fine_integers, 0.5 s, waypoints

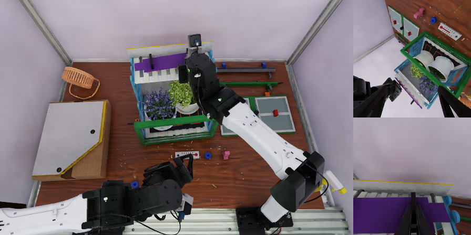R 478 -37 337, 95 15 -29, 16 -99 1, 8. L 149 7 282, 67 -49 -56, -6 72 -69, 83. Camera 9 11 875, 42 0 -91, -2 -100 -1
47843,-3662,33689,-24427,-2054,-18190,788,14905,733,28222,-4230,22820,-8917,8326

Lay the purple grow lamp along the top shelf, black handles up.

48252,-4095,33417,-24224,-1115,-18863,0,14905,734,28223,-4235,22813,-8932,8424
